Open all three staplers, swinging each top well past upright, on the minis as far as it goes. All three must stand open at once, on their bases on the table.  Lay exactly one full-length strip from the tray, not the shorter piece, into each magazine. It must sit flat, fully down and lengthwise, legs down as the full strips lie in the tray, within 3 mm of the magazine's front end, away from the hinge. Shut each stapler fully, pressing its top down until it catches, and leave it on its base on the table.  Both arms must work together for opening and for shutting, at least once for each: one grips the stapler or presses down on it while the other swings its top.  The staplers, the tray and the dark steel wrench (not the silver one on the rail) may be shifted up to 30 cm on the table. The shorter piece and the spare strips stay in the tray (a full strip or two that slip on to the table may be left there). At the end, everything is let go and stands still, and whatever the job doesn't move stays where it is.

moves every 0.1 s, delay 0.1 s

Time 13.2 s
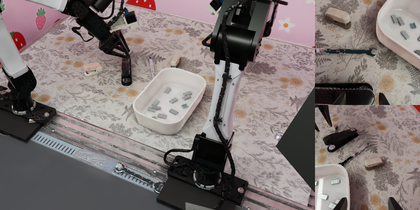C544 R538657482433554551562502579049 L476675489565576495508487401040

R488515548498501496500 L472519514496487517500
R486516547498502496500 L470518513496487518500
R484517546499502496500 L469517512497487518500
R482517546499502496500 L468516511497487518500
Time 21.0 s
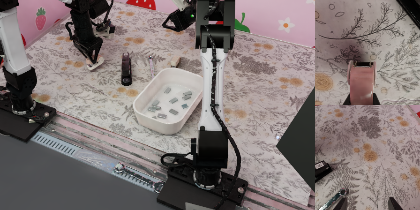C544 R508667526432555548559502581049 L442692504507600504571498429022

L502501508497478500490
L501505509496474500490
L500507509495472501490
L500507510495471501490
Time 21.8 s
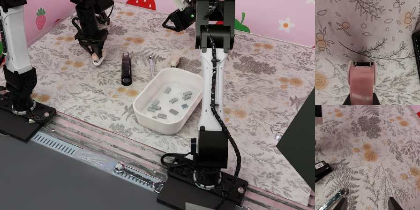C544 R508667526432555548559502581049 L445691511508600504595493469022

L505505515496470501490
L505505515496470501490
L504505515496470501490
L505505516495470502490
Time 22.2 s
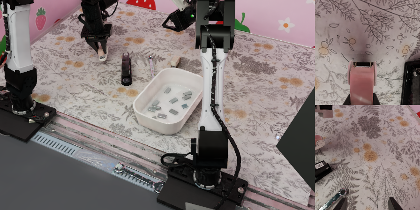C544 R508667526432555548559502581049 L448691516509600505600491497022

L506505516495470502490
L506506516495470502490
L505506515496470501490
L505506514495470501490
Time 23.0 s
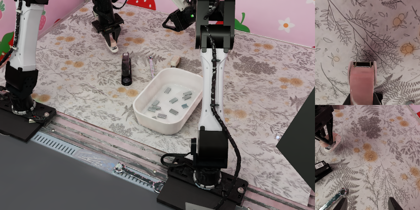C544 R508667526432555548559502581049 L457691528509599506586489551022

L507507505495471502490
L507507503495471502490
L506507502495470502490
L507506500495471502490
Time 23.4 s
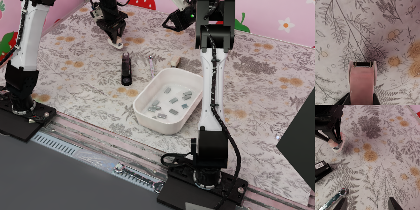C544 R508667526432555548559502581049 L460690531509599507567489573022

L507506498495471503490
L507507497495471503490
L506513495494472504490
L503517495493473505490
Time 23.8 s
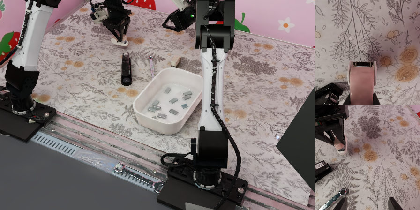C544 R508667526432555548559502581049 L465689532509599507545490589022

L499517495494480506490
L495517494494488506490
L493516493495494506490
L492517493496497506490
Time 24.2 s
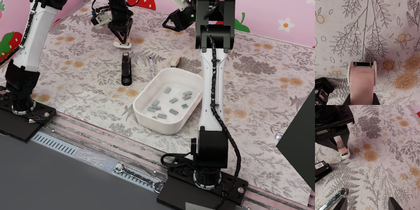C544 R508667526432555548559502581049 L467692532507600504528494596022

L492517494496498506490
L492518494496499506490
L492519493496500507490
L492517494496500506490
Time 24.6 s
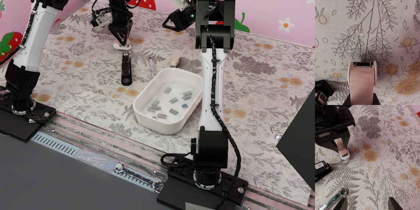C544 R508667526432555548559502581049 L467694531506600503526496597022

L493514494497500506490
L493511495497500505490
L493510495497500505490
L493510495497501505490
L493510495497501505490
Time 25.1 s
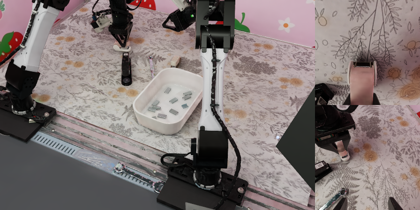C544 R508667526432555548559502581049 L466695531505600502525497597022

L493509495498501505490
L495505497499501503490
L496505497499500503518
L496504497499500502518
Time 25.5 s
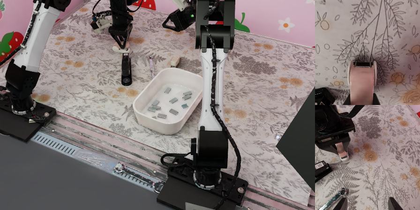C544 R508667526432555548559502581049 L466696531502600501526498597024

L497504497499500502513
L499501498
hold
hold
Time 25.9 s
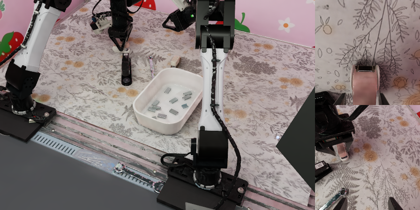C544 R508667526432555548559502581049 L465697530500600500526500597039

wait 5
L501492501501500498500
L502485501503500497500
R487508504501497500500 L502473503506503494500
R475516507501493501500 L503460507509506491500
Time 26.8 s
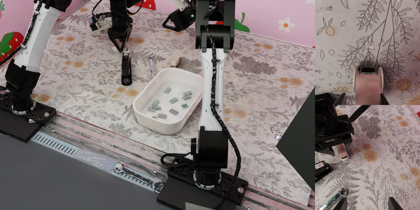C544 R508667526432555548559501581049 L464698529500600499526501597039

R476516507501493501500 L505458509509505490500
R468522504501491501500 L507463513509510489500
R466522503501491502500 L506474513506514490500
R465519505503490502500 L504481513504516491500
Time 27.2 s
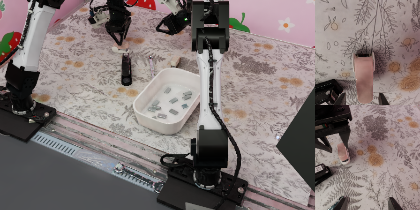C544 R501673528429555544554502584049 L464690530505600505532494595039

R462521504504489503500 L503482514504518490500
R461523502503489503500 L504481515505519489500
R463521501503490503500 L506480515505519488500
R463522500504489503500 L507479516506521488500
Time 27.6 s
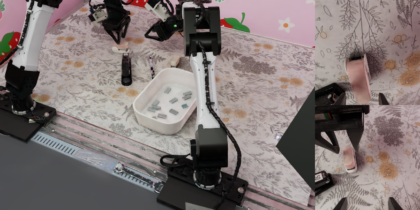C544 R490681530423553537545502589049 L463690532509600503546493589039

R464521499504489503500 L506478517507522487500
R470516499504491502500 L507478516507519488500
R473515497503492502500 L507478518509521487500
R477513497502493502500 L507477519509522487500
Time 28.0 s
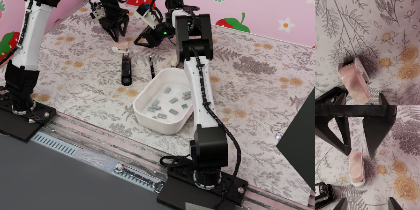C544 R480688530419551531537502593049 L463690534516599500560490579039

R483508498503495502500 L507478518509519488500
R485509498502495502500 L506477518510520488505
R486509496501496502500 L507477519511522487505
R489509497501496501500 L508477517510519488500
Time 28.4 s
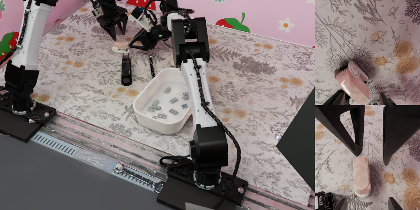C544 R475690529417549528533500595049 L462689537521598499573485567043

R492508497500497501500 L507477518511520488500
R494505498 L507477518512522487500
R496503497 L507477519513525486500
R496503497 L507477520514527485500
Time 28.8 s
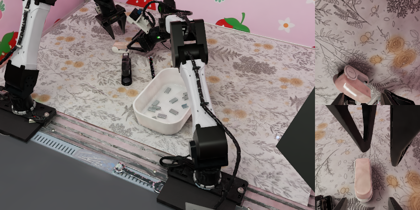C544 R474691529417548527531500595049 L461689539527596498583478552044

R496503497 L507477518515528485500
R497503497 L508478517515528484500
R497504498 L508478516516528484500
R498504498 L508479515516528484500
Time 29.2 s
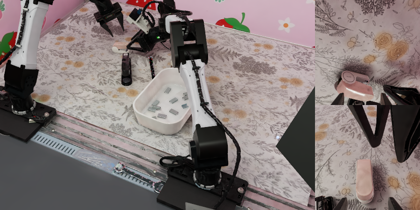C544 R473691529416548526530500595049 L461688541535594496590468529044

R499504499 L507480513516528484500
L507480511517527484500
L507481510517527484500
L507481509517527484500
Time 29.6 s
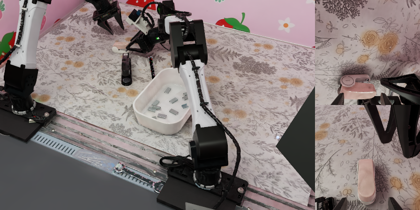C544 R473692529416548526530501596049 L461687543543590494590457504044

L508479510515520486500
L508480510513513488500
L508481510510508490500
L507481510508505491500
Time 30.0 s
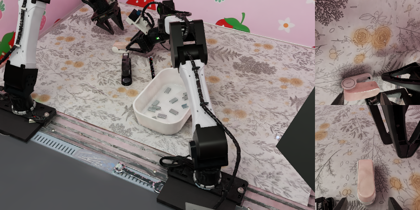C544 R473692529416548526530500596049 L462687543548587491586451486044

L507479511508503492500
L506480511508502492500
L505481511507501494500
L504483508506501495500
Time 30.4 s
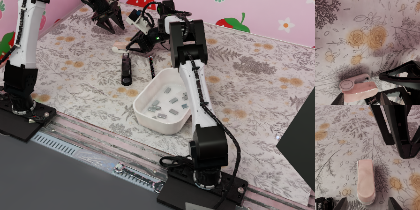C544 R473692529416548526530500596049 L463685544551586492584448482044

L503489505504501497500
L502494503
L501498502
hold
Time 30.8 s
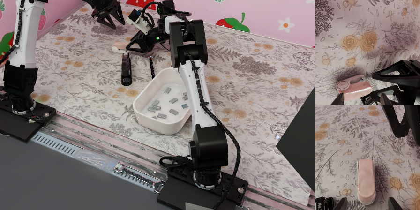C544 R473692529416548526530500596049 L464682545554584495582446479044

hold
L500499501503506498500
L500499500507513495500
L500499499510518493500
L500499497511521491500
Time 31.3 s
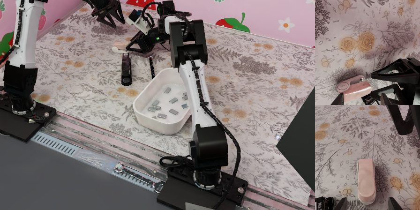C544 R473692529416548526530500596049 L464681546556583495578445472044

L500501495512522491500
L501502492512523491500
L501504491513523491500
L501503490513523490500
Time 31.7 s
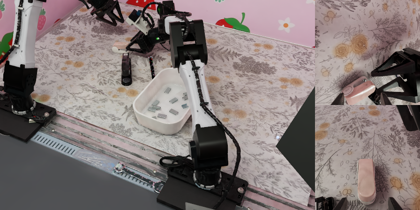C544 R473692529416548526530500596049 L464680546562578493565443450044

L501503490514523490500
L501502491515523489500
L501502490515522489500
L501502490515522489500
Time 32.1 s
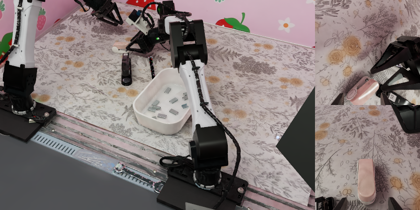C544 R473692529416548526530500596049 L465680545568573490547446430044

L501504489516522490500
L502504488516522490500
L502507486516522490500
L502508486516522490500
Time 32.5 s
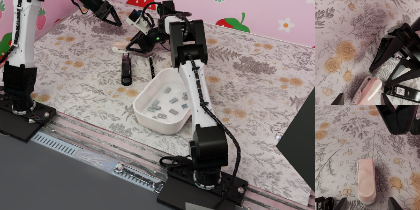C544 R473692529416548526530500596049 L465679544572568487526456414044

L502510485516522490500
L503512484516522490500
L504515481515522490500
L505517480514521491500
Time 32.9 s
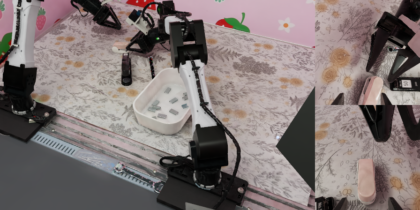C544 R473692529416548526530500596049 L466680541575564484504471404044

L504515483509516493500
L504516483508514494500
L504516483507513494500
L504518481506513494500
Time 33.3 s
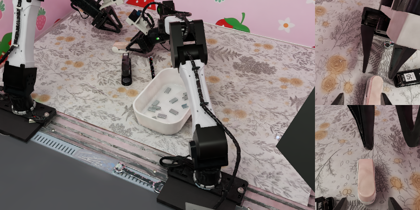C544 R473692529416548526530500596049 L466681539577561481487486402044

L503515484503511495500
L503515484503511495500
L503516483503511495500
L503518482502511496500
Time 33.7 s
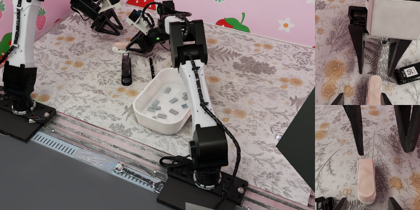C544 R473692529416548526530500596049 L467682537578560480477498403044

L503519483499508497500
L502518485496505498500
L502518485494503499500
L501517485493502500500
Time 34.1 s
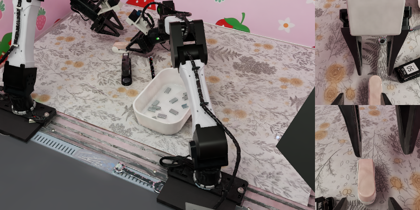C544 R473692529416548526530500596049 L467682536578559479471505405044

L502517486492502500500
L501516486492502500500
L501515488492501500500
L501512490494501501500
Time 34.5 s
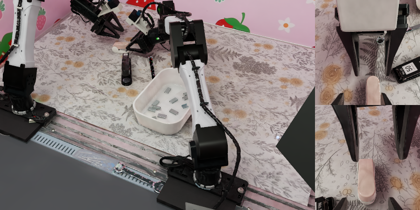C544 R473692529416548526530500596049 L467684535578558477469504405044

L501506494496500501500
L501500498
hold
hold
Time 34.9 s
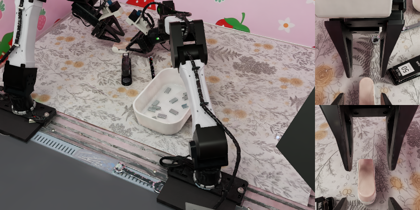C544 R473692529416548526530500596049 L467686533578557474468501405044

hold
hold
hold
hold
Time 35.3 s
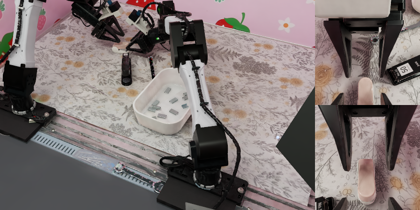C544 R473692529416548526530500596049 L467687532578557474469499405044

R495505502501499500500 L500508501499498496500
R489512504 L501516500497496491500
R485516505501497500500 L502520498497496489500
R481515504502497500500 L502520500498496489500
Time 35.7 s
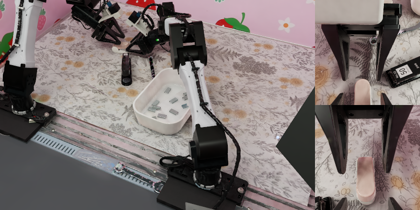C544 R472695529416548525529501596049 L468689531580554473470497405044

R482509502502497500500 L502509505501497491500
R486503500 L502501509503498493500
R491500501 L501498508503499496500
R495500501 L500500506502499497500
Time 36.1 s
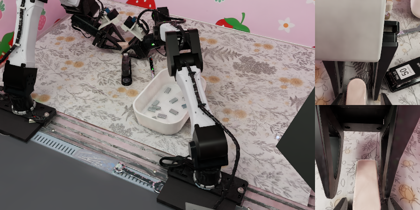C544 R468699530415547524526499596049 L468693530584547473472496404044

R497500501 L499501505
R497500501 L499501505
R497500501 L498502504
R497500501 L499501502
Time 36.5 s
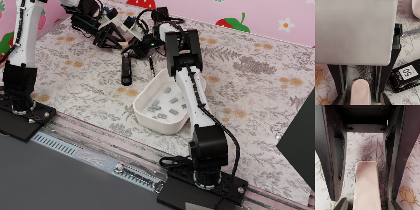C544 R467699530415547524526498597049 L468692531585546474472498404044

R498500500
hold
hold
hold
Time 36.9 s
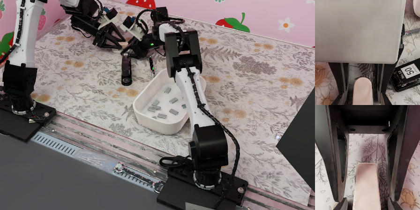C544 R467699530415547524526498597049 L468693531585546475473498404044

R503500500
R507500501
R507500501499500499460
R507500501500500499460
R506500502501500500472
R505500501501500500475
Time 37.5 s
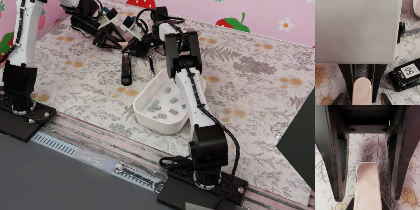C544 R467699530415548523526500597027 L468693531585546475473498404044

R505500501501500500475
R505500501501500500475
R504500501 L500500500500500501473
R504500501 L500500500500500501473
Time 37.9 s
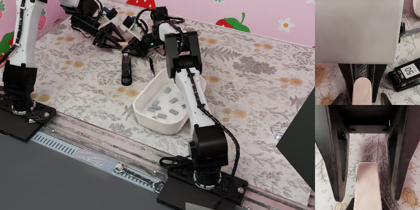C544 R467699530415548523526500597027 L468693531585546475473498404037

R504501500 L500500500500500501486
R503500501 L500500500500500500495
R503500501 L500500500501500500495
R503500501 L500500500501500501495
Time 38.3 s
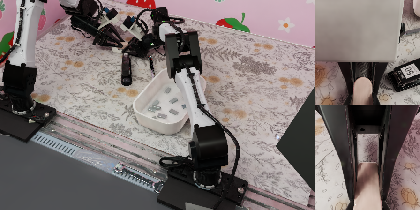C544 R467699530415547523525500597027 L468693531585546475473498404022

R503500501 L498498500499500496505
R503500501 L497495500498500491500
R503500501 L496493501497500487500
R503500501 L494491501497500483500
R503500501 L495492501497500486500
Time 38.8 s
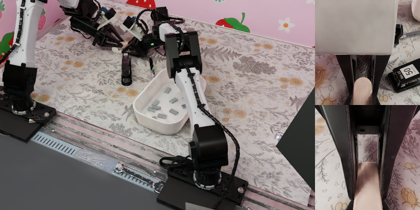C544 R467699530415547522525499597027 L468692531588540474473498404022

R503500501 L496493501498500490500
R503500501 L499495501506496494520
R502500501 L501496500514492496520
L503494501520488497512
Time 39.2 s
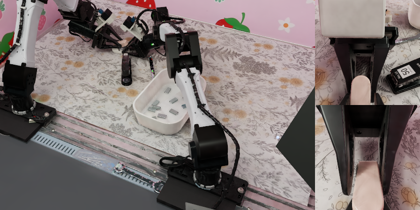C544 R467699529414547522524499597027 L467692530591532475474500404035

L506494510526485500500
R502500505500503499490 L506493514520488500500
R502500505500503499490 L506492514513492500500
R502500505500503499490 L505491512508495500500
